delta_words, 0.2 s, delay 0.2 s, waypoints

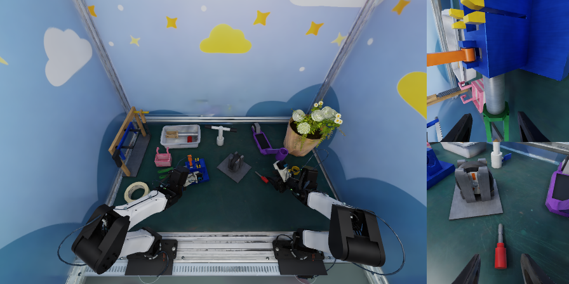R 297 781 449, -56 48 68, 77 0 64, 43. L -168 778 455, -11 59 80, 15 81 -57, 53. Camera 870, 0 76 65, 100 0 0

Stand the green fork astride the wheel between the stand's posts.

R up 1 tipaway 0 close 1 L left 2 down 14 away 20 tipaway 0 open 1
